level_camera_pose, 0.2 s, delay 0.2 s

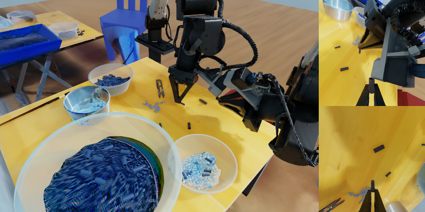R 56 348 446, -18 95 -27, -38 -32 -87, 5. L 163 319 396, -69 35 63, 47 -45 76, 8. Camera 413, 0 65 76, 100 -1 0
R514587362482595473462468413005 L541580349431535563547455576008

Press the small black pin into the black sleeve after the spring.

R522571356469576443505441419000 L541580349431535563547455576000
